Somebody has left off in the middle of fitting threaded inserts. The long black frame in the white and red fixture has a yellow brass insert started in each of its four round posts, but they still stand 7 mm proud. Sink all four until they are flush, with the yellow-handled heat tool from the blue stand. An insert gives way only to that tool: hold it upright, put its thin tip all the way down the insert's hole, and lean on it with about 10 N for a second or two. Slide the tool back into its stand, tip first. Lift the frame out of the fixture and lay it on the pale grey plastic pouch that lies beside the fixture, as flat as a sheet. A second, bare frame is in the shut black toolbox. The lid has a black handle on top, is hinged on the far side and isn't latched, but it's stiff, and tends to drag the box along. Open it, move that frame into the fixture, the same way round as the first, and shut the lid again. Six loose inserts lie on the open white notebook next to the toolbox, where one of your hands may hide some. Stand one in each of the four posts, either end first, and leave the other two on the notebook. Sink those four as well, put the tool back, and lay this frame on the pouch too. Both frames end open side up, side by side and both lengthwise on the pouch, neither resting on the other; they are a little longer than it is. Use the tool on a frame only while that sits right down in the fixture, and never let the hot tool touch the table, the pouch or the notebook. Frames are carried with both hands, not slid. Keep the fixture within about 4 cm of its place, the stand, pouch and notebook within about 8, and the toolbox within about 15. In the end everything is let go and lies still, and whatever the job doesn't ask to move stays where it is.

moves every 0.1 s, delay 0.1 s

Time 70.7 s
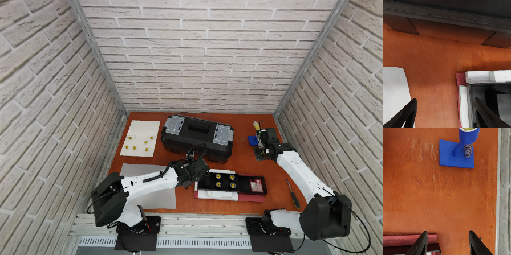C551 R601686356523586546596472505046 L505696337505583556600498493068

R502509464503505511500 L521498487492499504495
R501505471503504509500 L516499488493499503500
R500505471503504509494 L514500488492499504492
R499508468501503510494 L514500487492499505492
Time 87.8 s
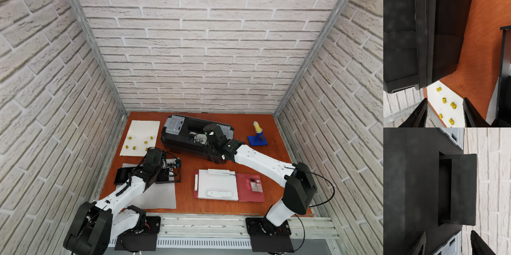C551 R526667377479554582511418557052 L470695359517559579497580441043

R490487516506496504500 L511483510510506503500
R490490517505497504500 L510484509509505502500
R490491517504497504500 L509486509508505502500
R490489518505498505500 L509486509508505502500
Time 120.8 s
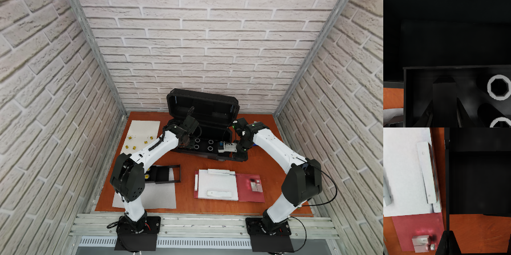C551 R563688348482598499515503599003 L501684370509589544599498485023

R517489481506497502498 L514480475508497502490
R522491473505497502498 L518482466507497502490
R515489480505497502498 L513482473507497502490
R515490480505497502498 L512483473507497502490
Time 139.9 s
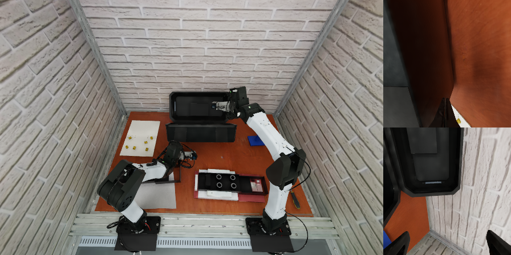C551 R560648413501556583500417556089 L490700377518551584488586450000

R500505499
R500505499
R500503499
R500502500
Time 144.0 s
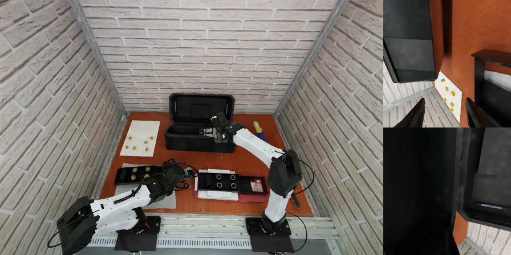C551 R546682388502577563502437577000 L481691344501551586497586449050

R499504482
R499504480
R499504482
R500502484
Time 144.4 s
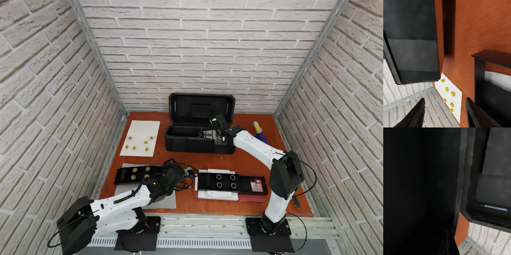C551 R546683386502577563502437577000 L481691344501551586497586449050

R500500487
R500499488
R500499489
R500499489
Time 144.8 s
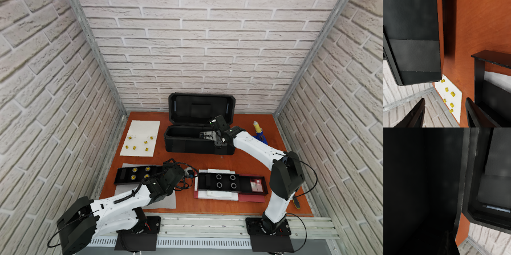C551 R546684385502577563501437577000 L481691344501551586497586449050

R500499490
R500498492
R500497495
R500497498
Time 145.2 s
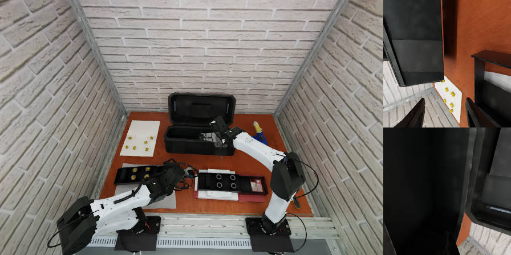C551 R546684383503579562500438579000 L481691344501551586497586449050

R500498500
hold
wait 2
R500503494502500501500
R500506488
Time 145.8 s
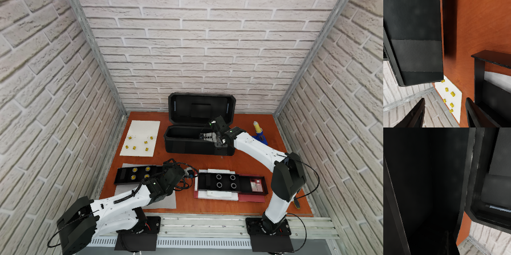C551 R546684382503578562501438578000 L481691344501551586497586449050

R500510483503501500500
R500510483503502500500
R499510486505502501500
R499508489506502501500
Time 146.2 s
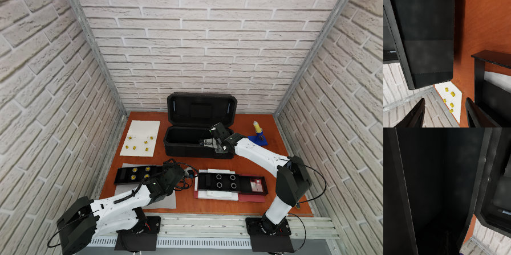C551 R546689374502579561499439579000 L481691344501551586497586449050

R499506492508503502500
R498504495509503503500
R498502498509503503500
R497501500510503504500
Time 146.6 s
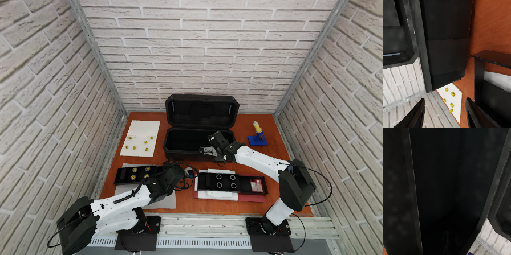C551 R546695367504579561497439580000 L481691344501551586497586449050

R496499503510503504500
R495498505511503505500
R495493509511503505500
R495492510511504505500
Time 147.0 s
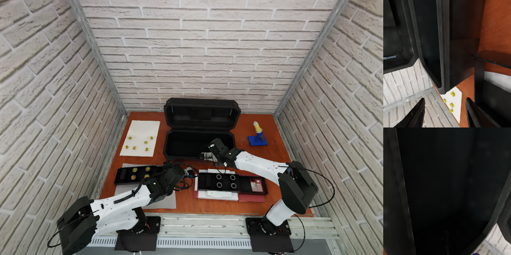C551 R547699363504579562496439579000 L481691344501551586497586449050

R495491511510504505500
R495492510510503505500
R495494509509503505500
R496496507508502504500
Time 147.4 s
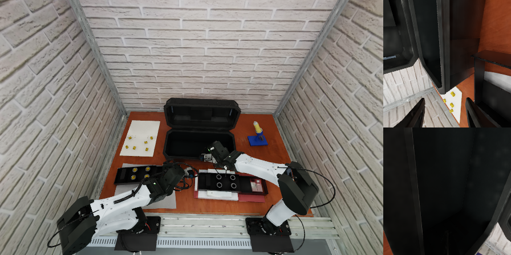C551 R546700363504576565498435576000 L481691344501551586497586449050

R496499506507502503500
R496499505506502503500
R496499505504501503500
R497500505503501502500
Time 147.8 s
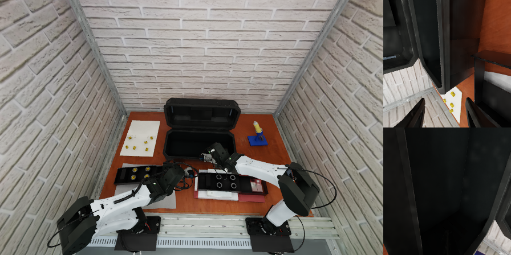C551 R546700363504573568500432574000 L481691344501551586497586449050

R497500505503501502500
R497499504503501502500
R497500504502501502500
R497500504
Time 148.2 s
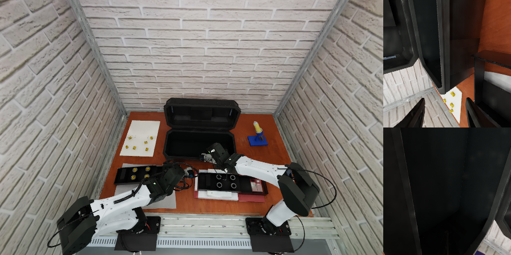C551 R546700363504573568500432573000 L481691344501551586497586449050

R497500503
R497500503
R498499503
R499500503
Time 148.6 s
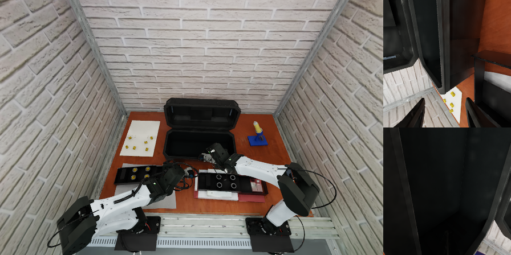C551 R546700363503573569501431573000 L481691344501551586497586449050

R500500503
R500501502
hold
hold
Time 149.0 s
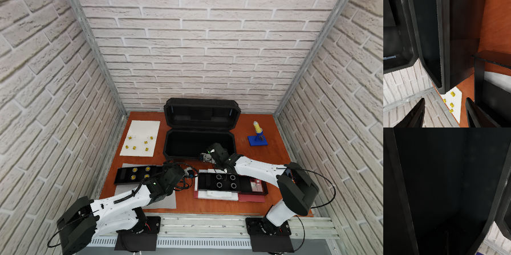C551 R545700364503572569501431572000 L481691344501551586497586449050

R501499501
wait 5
L499503505494500500500
L499505511488501500500
L498507518481502500500
L500509520477504500500
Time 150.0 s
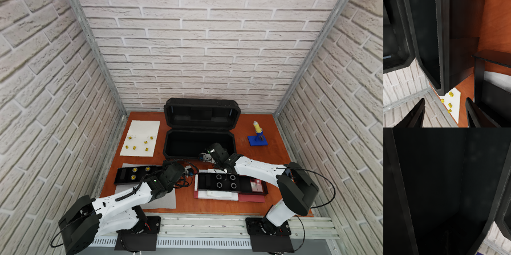C551 R545700364503572569501431572000 L480691347500556583499583444050

L501515517478506501500
L503520511481507501500
L503521505484507502500
L503518504490506501500
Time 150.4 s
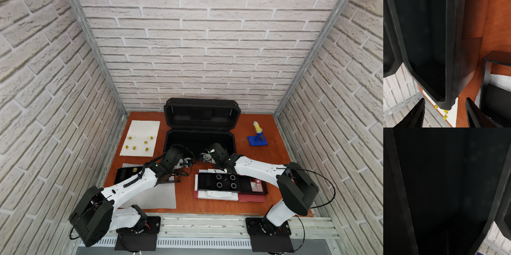C551 R545700364503572569501431572000 L480694355500570571499571430050

L503512505494505500500
L502509505497504500500
L503507506499503500500
L503506507
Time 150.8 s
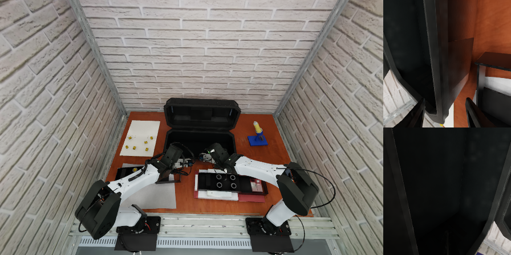C551 R545700364503572569501431572000 L480699356501575566496566425050

L502506507
L501506507
L500504505
L500503502
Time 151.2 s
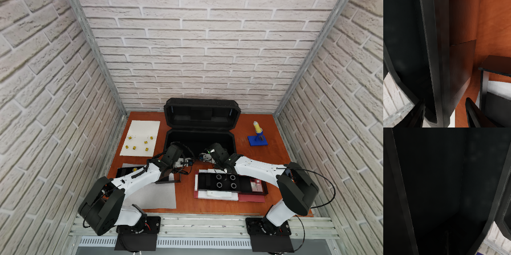C551 R545700364503572569501431572000 L481700358502575566495566425050

hold
L500502500
L499502500
L499503500
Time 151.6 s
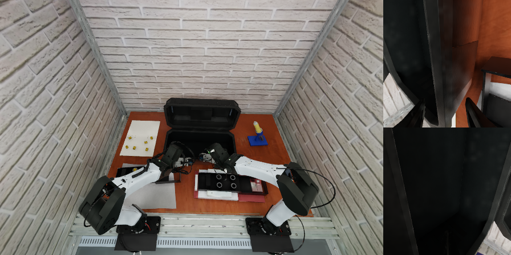C551 R545700364503572569501431572000 L481700358502575566495566425050

L499502499
L499502499499500500460
L500502499499500500460
L499502499499500500469
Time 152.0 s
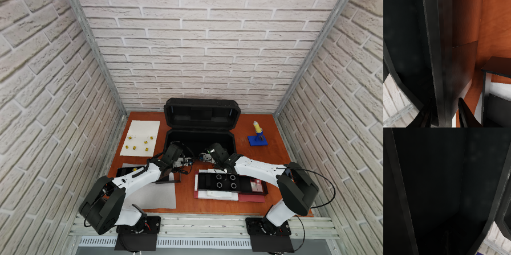C551 R545700364503572569501431572000 L481700358503575566495566425025

L500501500500500500482
L499501500500500500482
L499501500500500500482
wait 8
R500487494
R499474488
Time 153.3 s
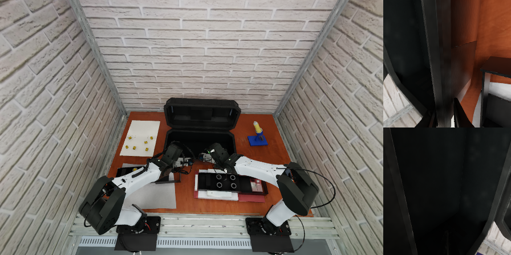C551 R545700363503572569501431572000 L481701358503575566495566425019

R501456490502499500514
R501443493504497501511
R504440504506496501527
R507445512506494499518
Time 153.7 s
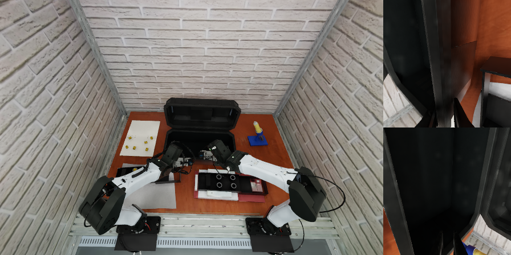C551 R544688362500571571502429571016 L481701358503575566495566425019

R509451518506493497530
R510453521505492497520
R507450521506490498530
R504447520507489498520
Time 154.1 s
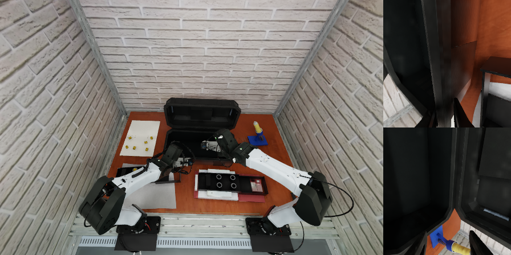C551 R547670370497565576499424565058 L481701358503575566495566425019

R503448522507488499530
R503452524507488499520
R502463530505490499516
R500476534503492498506
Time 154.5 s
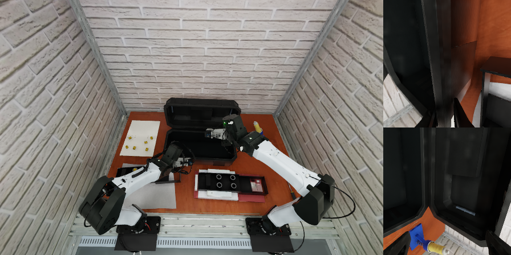C551 R549655378491558581496419558088 L481701358503575566495566425019

R496490533500493497500
R496500532498494497500
R496503530498495497500
R497501529499496498500
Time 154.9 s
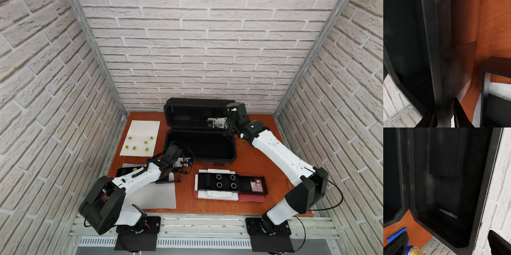C551 R550649389489557582493418556092 L481701358503575566495566425019

R497502525499496499500
R497502519499496499500
R497502516499497499500
R496502513499497499500
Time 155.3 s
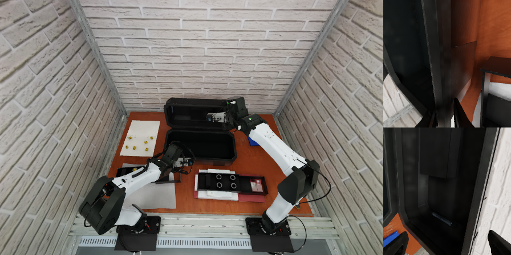C551 R550649397489557581492418557092 L481701358503575566495566425019

R497503513
R498504512
R498504512
R498504511
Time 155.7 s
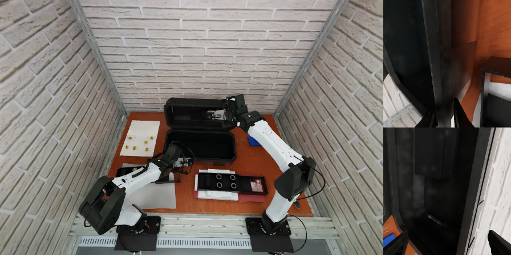C551 R550648400489558581492418557092 L481701358503575566495566425019

R497504510
R498504508
R498504506
R498504504
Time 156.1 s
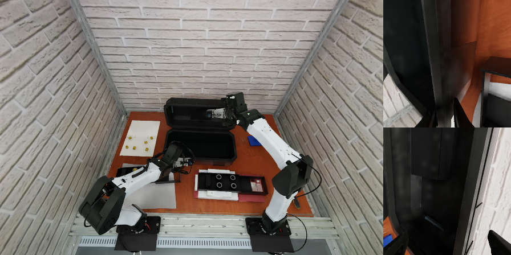C551 R550648402488558581491418557092 L481701358503575566495566425019

R497504503
R497504503
R497504503
R498503503
R499502503
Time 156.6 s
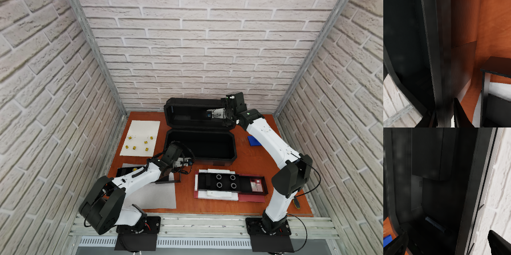C551 R550649403488559580490419558092 L481701358503575566495566425019

hold
R500498501
R499498500
R499498500
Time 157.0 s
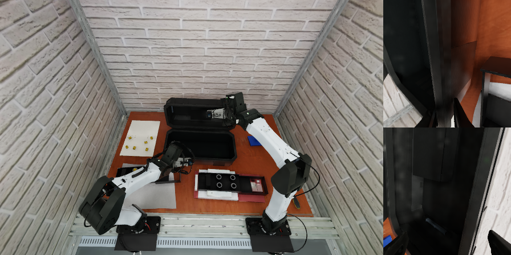C551 R550650403487559580490419558092 L481701358503575566495566425019

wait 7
R501500511
R502501521
R501504531
R503511535
R503514526497499499500
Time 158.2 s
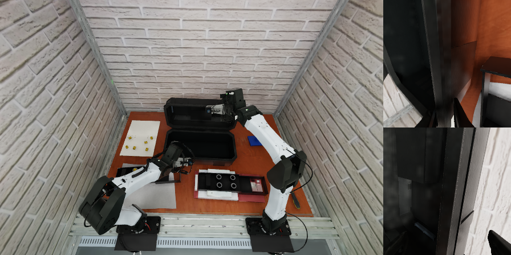C551 R549648412487555582492417555092 L481701358503575566495566425019

R502514516497499499500
R501523504496498498500 L499501500
R500532500497499498500 L500501501
R501539500497499498500 L500501502
